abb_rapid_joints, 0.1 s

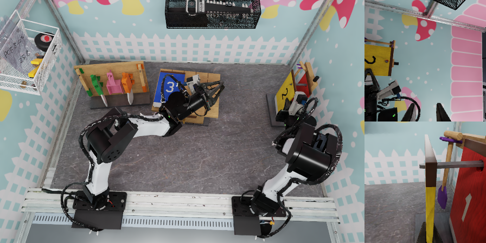R joints -28 99 27 67 -24 -2, 403 -441 150, 99 -7 -10, -7 -100 0, 4. L joints -47 117 68 63 10 -105, 374 -140 276, 53 -82 24, 6 31 95, 23. Camera -139 -19 922, 48 2 -87, 4 -100 0
T_ROB_R: MoveAbsJ [-28.2,98.7,26.7,66.7,-23.9,-1.6], vmax, fine, tool0;
T_ROB_R: g_MoveTo 4.3;
T_ROB_L: MoveAbsJ [-47.2,116.7,68.4,62.6,10.0,-105.2], vmax, fine, tool0;
T_ROB_L: g_MoveTo 23.2;

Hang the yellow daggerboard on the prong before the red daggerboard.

T_ROB_R: MoveAbsJ [-29.5,99.1,27.6,65.7,-24.3,-1.5], vmax, fine, tool0;
T_ROB_R: g_MoveTo 0.0;
T_ROB_L: g_MoveTo 24.0;
